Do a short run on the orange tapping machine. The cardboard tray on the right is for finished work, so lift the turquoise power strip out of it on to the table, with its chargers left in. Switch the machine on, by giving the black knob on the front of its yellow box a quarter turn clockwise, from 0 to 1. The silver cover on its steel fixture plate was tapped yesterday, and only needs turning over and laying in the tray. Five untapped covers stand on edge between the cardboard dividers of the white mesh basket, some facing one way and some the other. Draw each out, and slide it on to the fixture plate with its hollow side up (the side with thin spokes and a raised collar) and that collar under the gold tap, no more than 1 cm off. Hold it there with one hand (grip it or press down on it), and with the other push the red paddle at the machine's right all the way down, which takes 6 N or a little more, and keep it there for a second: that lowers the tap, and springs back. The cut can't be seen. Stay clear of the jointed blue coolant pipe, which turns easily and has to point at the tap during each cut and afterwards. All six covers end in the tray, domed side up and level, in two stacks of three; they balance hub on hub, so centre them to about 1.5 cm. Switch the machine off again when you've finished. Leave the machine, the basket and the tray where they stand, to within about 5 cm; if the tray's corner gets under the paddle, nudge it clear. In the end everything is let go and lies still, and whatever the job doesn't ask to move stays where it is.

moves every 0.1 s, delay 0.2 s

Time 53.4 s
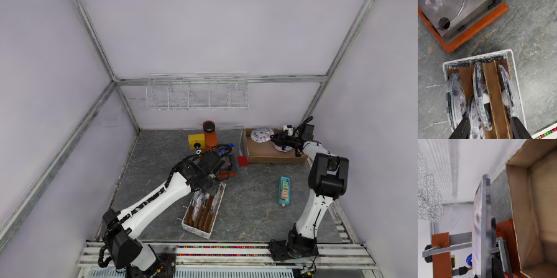C548 R583681415424531557528595485006 L498673336516594531587501451037

R495552511493503503495 L488505492493492504500
R488549507495501503495 L490500494496495503500
R488534502496500503495 L490500495497497504500
R491522497496499504495 L490500496497498504500
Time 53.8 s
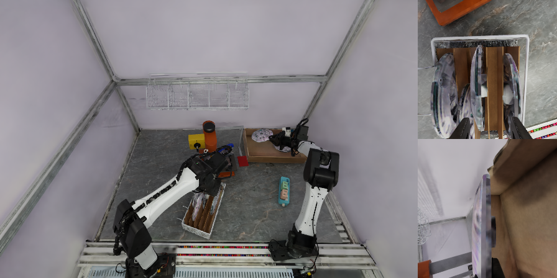C548 R586695425430537561530593478006 L497679334510598520593498463037

R496514494495499504495 L491501497498498504500
R497511492495499504495 L493501498499499503500
R497513491494499504495 L495502499
R497513491494499504495 L497501500
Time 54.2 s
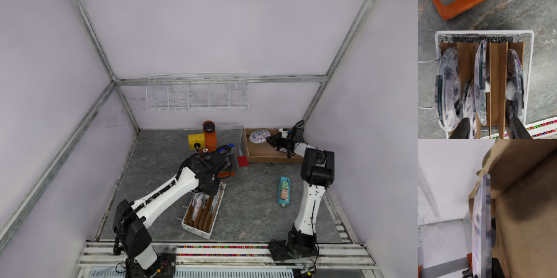C548 R584699427430537562531593480006 L495679333508598518594499465037

R497512491495499504495 L498501501
R497511492495499504495
R497507495497499503495
R497501497499498502495
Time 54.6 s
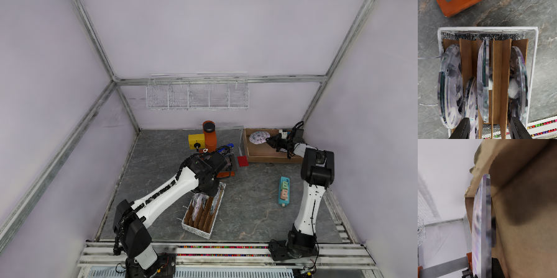C548 R584701426430538561529593477006 L494679333506598517594500466037

R498498498
R498497499
R499498499
hold
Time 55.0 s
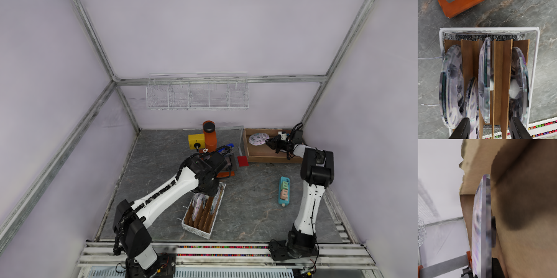C548 R583703425429537560528593475006 L494679333506598518594501466037

hold
hold
R498503501500499500495 L500511502500500500492
R496508501500498500495 L500522505500500500492
R495512501500496500495 L500530507500500500492
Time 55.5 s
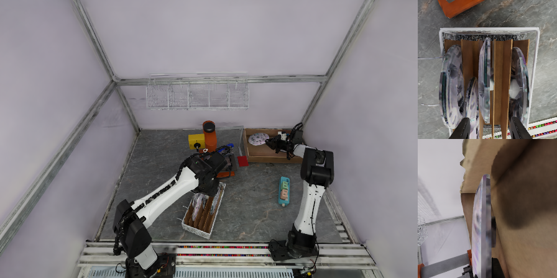C548 R583702425428537559527593475006 L494679333506598518594501466035

R494514502501496499495 L503530510
R493513503501495499495 L505520510
R492509503502495499495 L506511508501502498500
R493505503502496499495 L505505506
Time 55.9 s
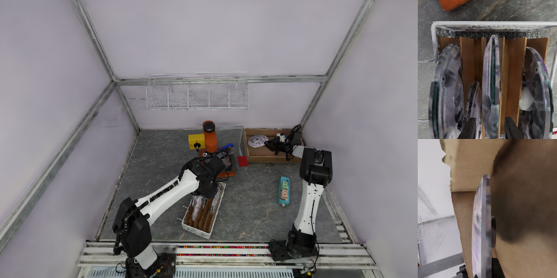C548 R582707424427537557527593475006 L493688333504599516594501467026

R494504501 L504503503
R495504501 L503504501
R495504501 L503504500
R495504501 L503504500
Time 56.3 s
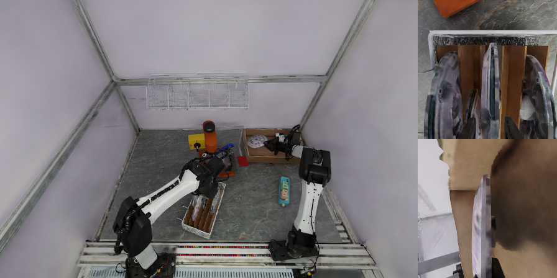C548 R582708425425536556529593478006 L493689335506598518594501466026

R496504500 L502503499
R497503500 L502501499
R499503499
R500503500
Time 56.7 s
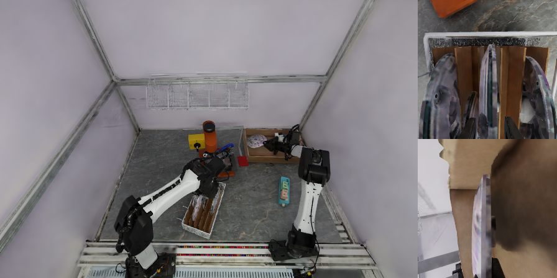C548 R581708425425536555529593479006 L494690335506598517594501465026

R500503500
R500503500
R501503500
R500503500
R500503500
R500503499
R500503500
R501503500
R503504498496501496522 L500500500500500500474
R504506497494501493522 L500500500501500500474
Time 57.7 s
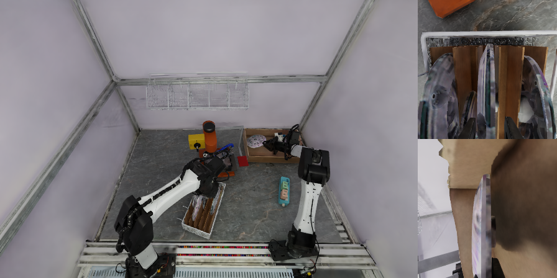C548 R580708425424536555529593479006 L494690335506598517594500465026

R507507495492500489540 L500500500501500500491
R510503496493500488528 L498500500501500501495
R516499494494500487516 L497486498503499500495
R522499489493501488500 L497472495505499499495
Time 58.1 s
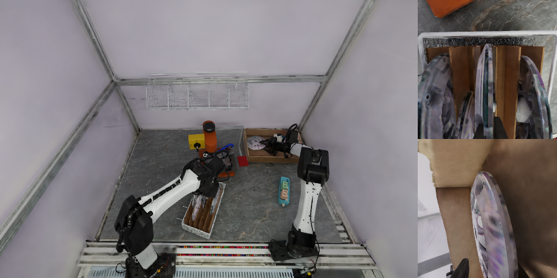C548 R580710424426544551534590472045 L495690335507598517594499465006

R526497486493501488500 L496455493508499498495
R527493485494501488500 L496438493512499496495
R528478485494502489500 L495424493516499494495
R527464486495502491500 L495419493517499493495
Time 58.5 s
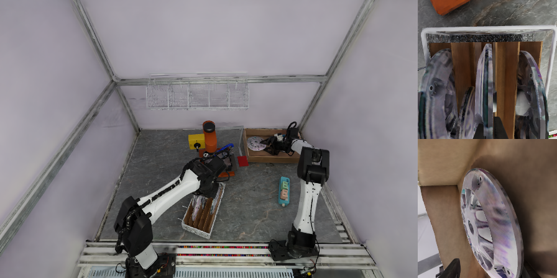C548 R582711422431555547544583467053 L494686334506598518594501465006

R523441486496503491500 L492420492518497492495
R519419488499503492500 L490423492518495492495
R509418480500506491490 L482441495518487485495
R500428471500510490490 L476456499518481478495
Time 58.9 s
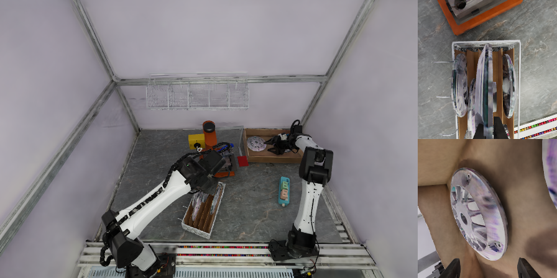C548 R588707419435564542550577459053 L494665332513594532593500464006

R492450461497515490483 L473473504516476471495
R487467459495518491488 L477481511515475467495
R482474459494522490478 L484483518513475461495
R483472459495526488484 L490482520512477456495
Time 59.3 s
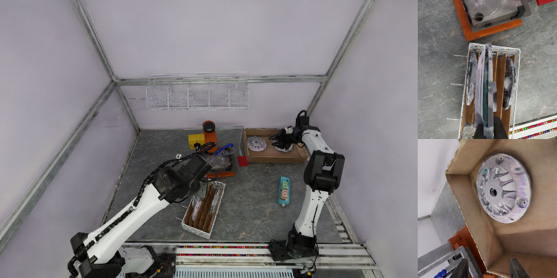C548 R584687408446571544554570453033 L484656328521586547597486482006

R476470457493526485481 L492479520511479450495
R470470457491525483489 L494475520511481446495
R462482463485518482489 L496473520509485445495
R460498464479512481500 L498471520509489446495
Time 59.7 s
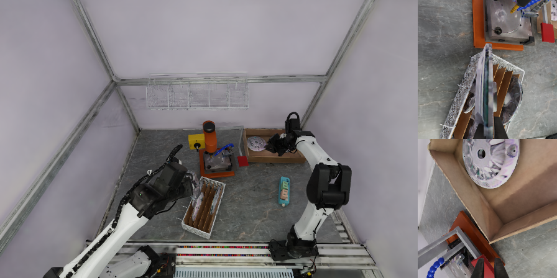C548 R573682395461580545554559440007 L475661331532577556591458506006

R465507472477507481500 L499470521509495448495
R470513477477504481500 L500470520509499451495
R480523479477503481500 L499471522510504454495
R487528480478503482500 L498472522512507457495
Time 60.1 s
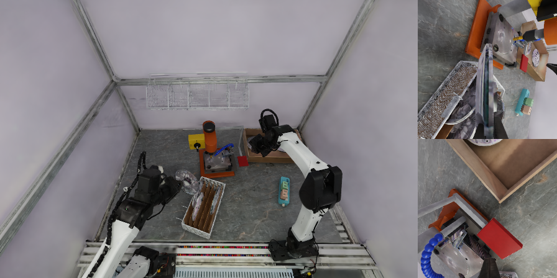C548 R552679387475592531561540431000 L466665335548561563559425528006

R500530484482504484500 L497477525516511465495
R510530488485505486500 L497482527519514473495
R515518492491505490500 L497483528522515481495
R515506495496505493500 L495483528525515486495
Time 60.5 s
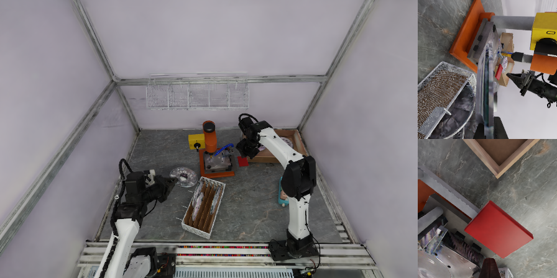C548 R543691383489599509567514427000 L459672344564540566521409535006

R513496498499505496500 L494483527526514490495
R512494499501505497500 L492484525527513492495
R512494500501504497500 L492485523526512494495
R511494500501504497500 L491486521525512495495
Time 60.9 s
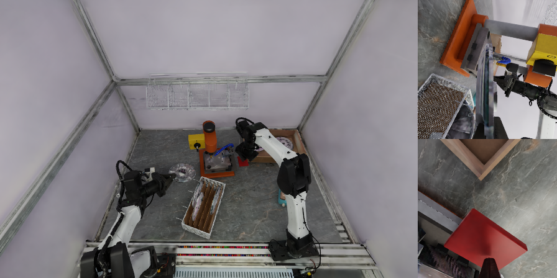C548 R544694382493600505567508426000 L456678352571528564510405530006

R509494499500503497500 L491487520524511496495
R507494499500503498500 L491487519524511496495
R505494500 L494487521524510497495
R503495501 L496484523524510498495
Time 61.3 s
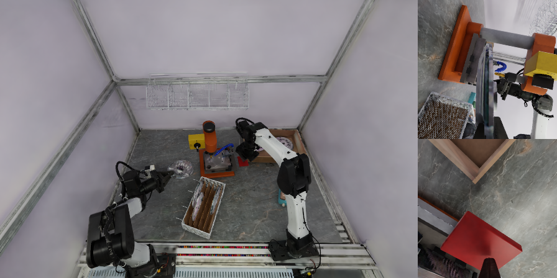C548 R545694382496600504566506425000 L451687361576516563501403523006

R501496501 L510484526524510499495
R499496501 L523485528523510500495
R499497500 L540485526520509501495
R499497500 L551485523517508502495
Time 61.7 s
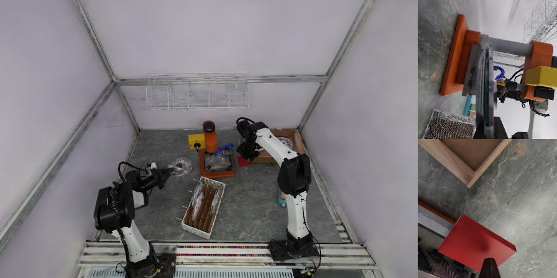C548 R546693382497600504565505424000 L451692369580506560496401515006

R499497500 L542483518515505502495
R499497500 L530485515514502502495
R499498500 L519488512512500501495
L515489510512500501495
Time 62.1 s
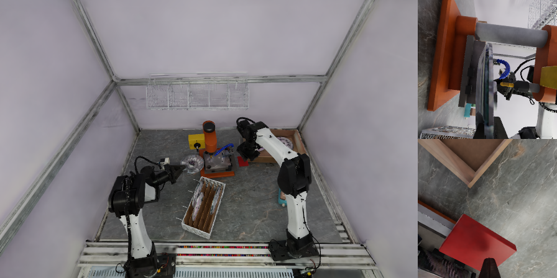C548 R546693382496600505564506424000 L467694374585504552498401511006

L511486508512500501495
L508482505512501501495
L504483503511501500495
L502483503511501500495
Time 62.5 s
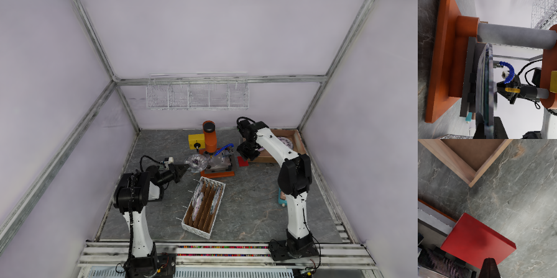C548 R546692382496600505564506424000 L469696376585504553498401510006

L502483503511501500495
L502482503510501501495
L502483502510501501495
L502485501508501500495
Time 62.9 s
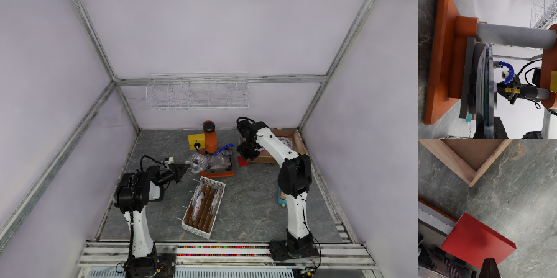C548 R546692382496600505564506424000 L469695376585503553498400509006

L502488500507501500495
L502491500505500500495
L501495499
L501498499
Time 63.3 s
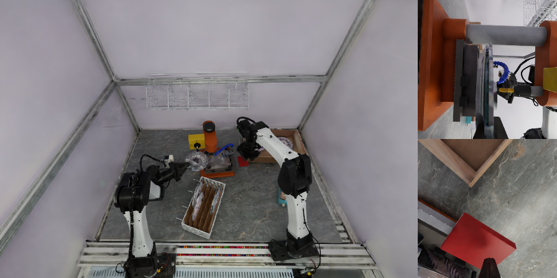C548 R546692382496600505564506424000 L470692377585500553499400502006

hold
hold
hold
L511500501499503500495
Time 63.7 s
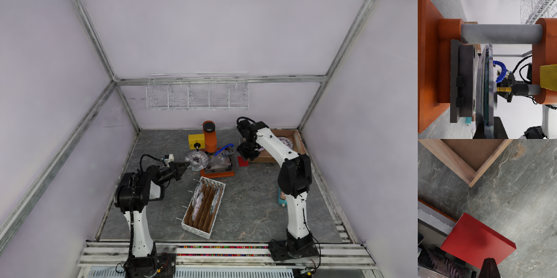C548 R546692382496600505564506424000 L470691377585499553499400500006

L522500502500505501495
L530501504500507501495
L531504505499507501495
L527509505498506501495
L524515506496504501495
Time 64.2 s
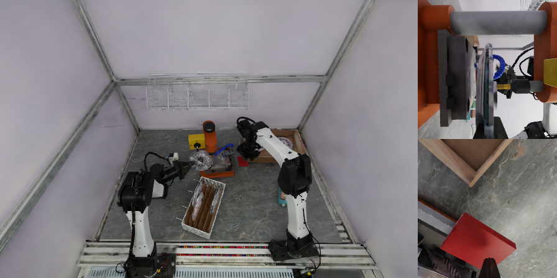C548 R546692382496600505564506424000 L477689377588497547498400497006

R500506500 L525516505497505501495
R500512500 L522517505496504501495
R500518499 L514519505496501501495
R501520499 L509519505496499501495
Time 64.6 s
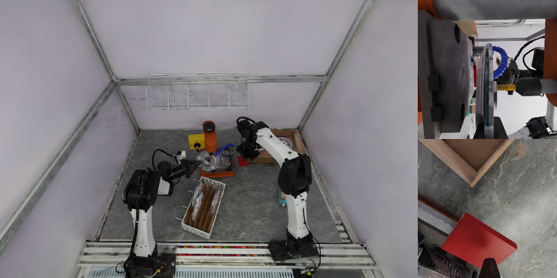C548 R546693382496600505564507424000 L486690377591497540498400497006

R500520500 L504517505497499501495
R500519501 L501513505498498501495
R500519499 L499510505
R500519499 L499508504
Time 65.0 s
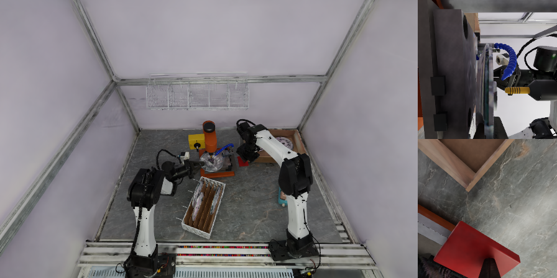C548 R546696382495600506564508424000 L490693377592498539498400499006

R500519499 L499508503
R501519498497499499500 L500508503
R501519498497500499500 L500507502
R501519498497500499500 L500506502
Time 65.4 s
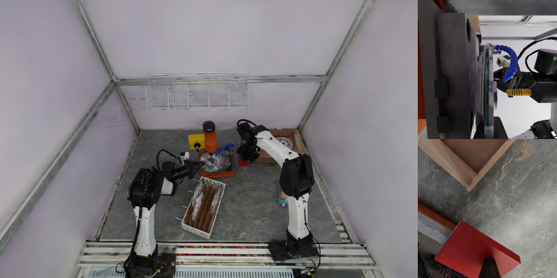C548 R546696382495600508564509424000 L490693378592498540499400499006

R501519498496499498500 L500503501
R501519497496499498500
R501519497496499498500
R501519498496499498500
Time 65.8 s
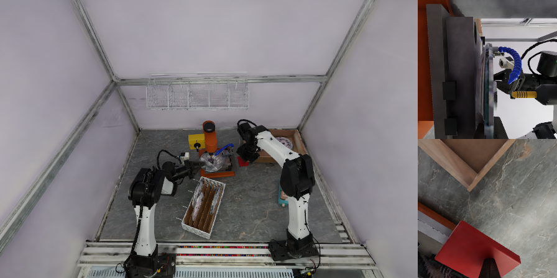C548 R546696382495599508564510424000 L490695378591499541499400499006

R501519498496500498500
R501519498496500498500
R501519498496499498500
R501526498496500498500
R501533498496500498500
R501539498496500498500
R501546498495499498500
R501549498494500498500
R501548497494499498500
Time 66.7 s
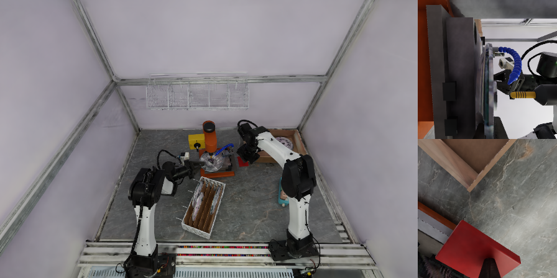C548 R546697382494599510564512424000 L490695378591499541499400499006

R501548497494499498500
R501549497494499497500
R501550497494499497500
R501552497493499497500
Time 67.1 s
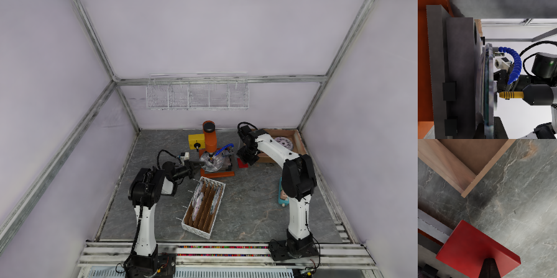C548 R546701382493599511564513424000 L490695378591499541499400499006

R501554497493499497500
R501556497493499497500
R501560497493499497500
R501564497492499496500
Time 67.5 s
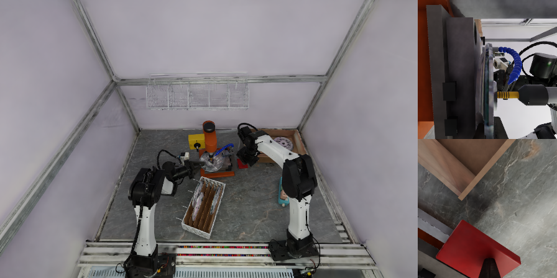C548 R546702382493599512564513424000 L490695378591499541499400499006

R501564497492499496500
R501564497491499496500
R501564497491500496500
R501564497491499496500
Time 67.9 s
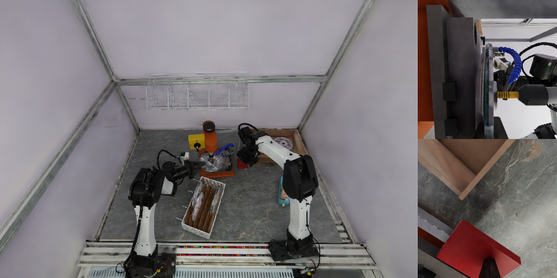C548 R546702382492599513564515425000 L490695378591499541499400499006

R501564497491499496500
R501564497491499496500
R501564497491499496500
R501564497491499496500
R501564497491499496500
R501564497491499496500
R501564497491499496500
R501564497491499496500
R501564497491499496500
R501564497491499496500
R501564497491499496500
R501564497491499496500
R501564497491499496500
R501564497491499496500
R501564497491499496500
R501564497491499495500
R501564497491499495500
R501564497491499495500
R502564497491500495500
R500500500500500500500
hold
R500503500
R500515500497500499500
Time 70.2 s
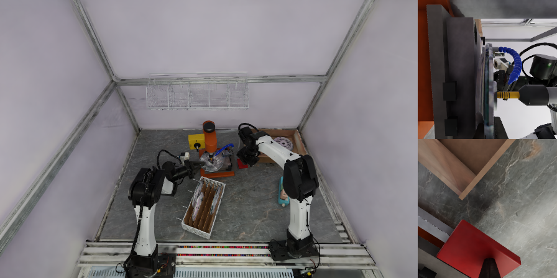C548 R546700382491599514564516425000 L490695378591499541499400499006

R500526500495500498500
R500524498495500498500
R500524498495500498500
R500521499494500497500
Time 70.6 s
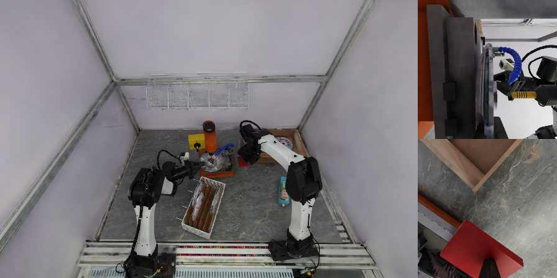C548 R546696382490598517563519425000 L490695378591499541499400499006

R501512499493500497500
R501502499491500495500
R502492498489500495500
R503485495490500495500
R506486490490500495500
R506496487491500495500
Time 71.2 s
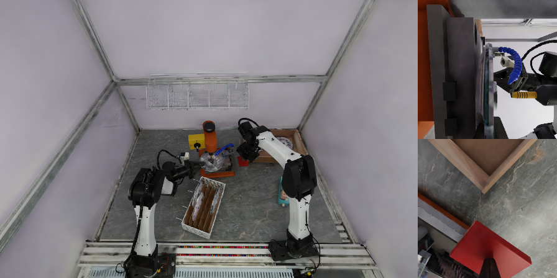C548 R545693385491599514564516425000 L490695378591499541499400499006

R506505489492500495500
R505511492493500496500
R504510496495500496500
R503509497496500497500
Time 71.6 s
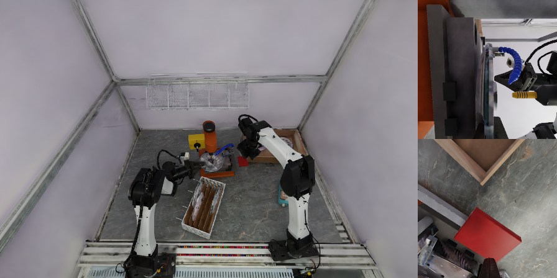C548 R546689383493599510564512424000 L490695378591499541499400499006

R503508498496500497500
R503506499497500498500
R502503500
hold
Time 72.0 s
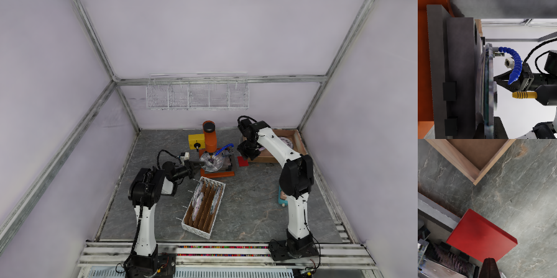C548 R546691382494600507564509424000 L490695378591499541499400499006

hold
hold
hold
hold
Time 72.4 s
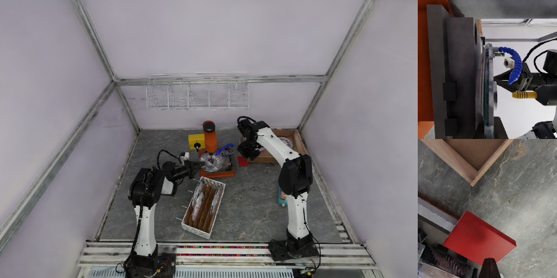C548 R546691382495600506564507424000 L490695378591499541499400499006

R500495499503497501500 L489495498499498500495
R500490498505495503500 L479490497499495500495
R501485494510488506500 L462490495499492500495
R501478490516482510500 L449489495500489500495
R500469488522475514500 L438486494502488500495
R497465493526471516500 L436484490504489500495
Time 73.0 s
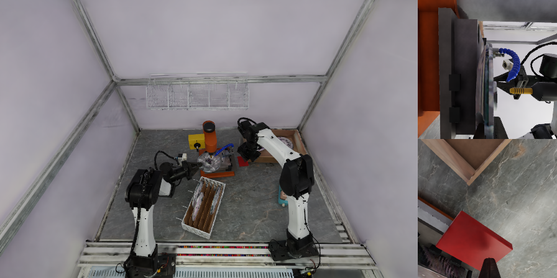C548 R547693380494600506569508428000 L484694377590501545499400503006

R495466495529467517500 L433478481506493501495
R493470494531463518500 L432468474510496502495
R491469490536457518514 L445454462520500508495
R489464488541451519506 L461447452529503515495
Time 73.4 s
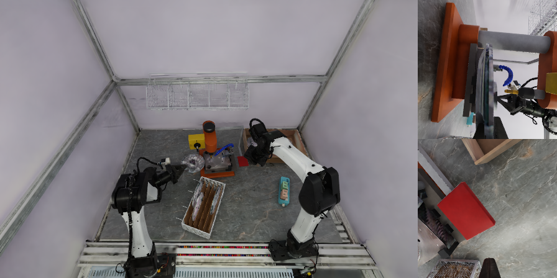C548 R550685373480596521582528451000 L462695375582504558498400509006

R483459488547446517506 L490446447536507522495
R479457488551442515500 L509449448540510527495
R475459486555441510512 L520455452543510530495
R473461484557442507510 L521461456544508531495
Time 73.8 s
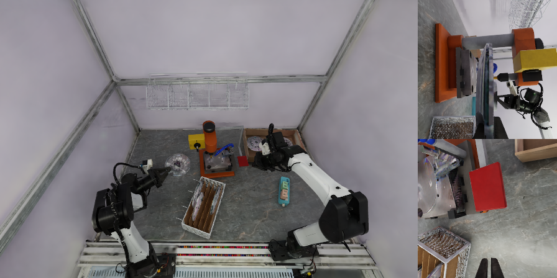C548 R551680366455582535588548499006 L448682363580500561509401489006

R472462482561444504516 L526467461550506534495
R471462482563446502511 L530471466556505537495
R472463481566449500517 L535476473561505539495
R472464480568452499512 L535480480565503540495
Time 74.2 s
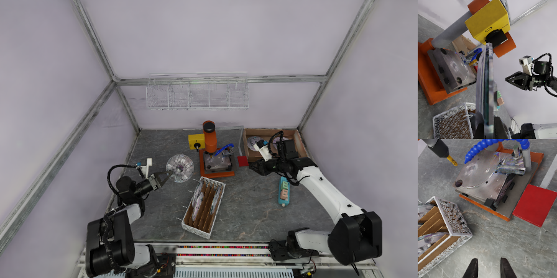C548 R546673360433563539570537562024 L455669350584500554534422448006

R473465478570455499518 L534485488567500540495
R473465477572458500512 L533487493569499540495
R472465475573461500518 L532487497570498539495
R473465474574463501513 L531485499572497539495
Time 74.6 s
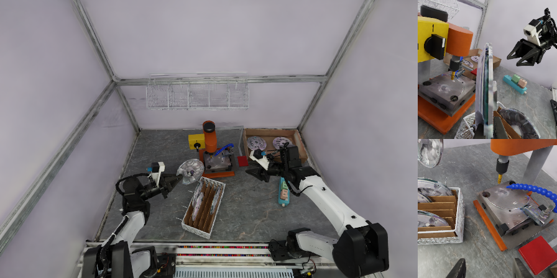C548 R541668355419545537536488593046 L469662342588501547546480413006

R475464474575467502518 L531480501574497538495
R476464474575470504512 L532474502577498538495
R478466473572475505516 L531469503579498537495
R480466473570478506511 L531466503580499536495
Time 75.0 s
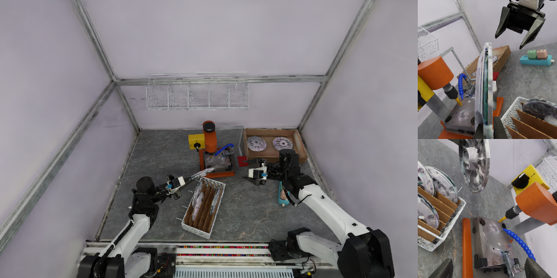C548 R534662349409527531505432573070 L481663339590505544536548420006

R485468476560483507510 L525467504570498530495
R488471479550487507505 L519467505561498524495
R493477484535491506500 L508470506543497514495
R496483487523494504500 L502473506530497507495
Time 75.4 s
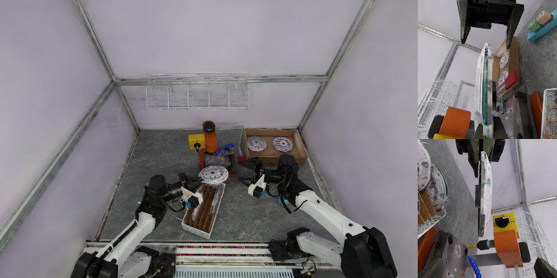C548 R528657344403510523497403526086 L493661338590508543508594466006

R499489490514495503500 L499475506519497502495
R499493490509496502500 L499474504515498499495
R499495490507496502500 L500473503512499497495
R499496491505496502500 L500472502512500496495
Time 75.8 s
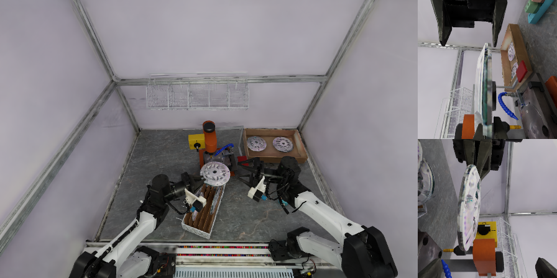C548 R527653343402503521498400506087 L494661339589509545496599487006

R499496492504497502500 L500473501511500496495
R500496494503498501500 L500477500509500496495
R500497496 L500483500507500497495
R500498498 L500488499504500498495
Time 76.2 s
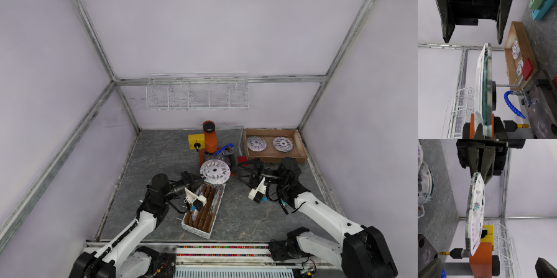C548 R526653341402501518499400501087 L494657340588506546497600493006

L500493499
L500497499
R500501501
R500501501 L500502500
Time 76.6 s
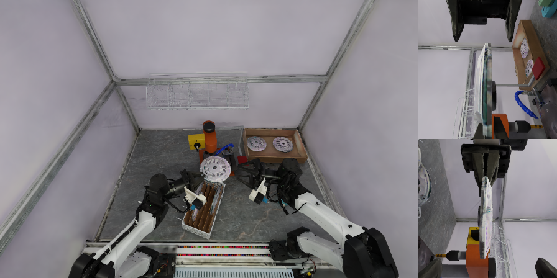C548 R526652340402500517500400500087 L494654339588502547499600498006

R500501501 L500503500
R500501501 L500502500
R500501501 L500502500
R500501501 L500502500
R500501501 L500502500
L500502500
L500502500
